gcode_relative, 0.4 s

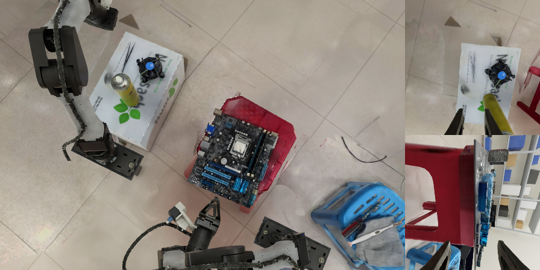R 7 -54 475, 95 5 -31, 31 1 95, 57. L 373 498 505, 27 3 -96, 13 -99 1, 26. Camera -23 -29 1552, 18 9 -98, 44 -90 0

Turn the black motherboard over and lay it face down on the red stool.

T1 G91 G1 X23.3 Y1.5 Z-5.7 A0.0 B-0.5 C-0.1 S46.5
T2 G91 G1 X0.0 Y0.0 Z0.0 A0.0 B0.0 C0.0 S25.7
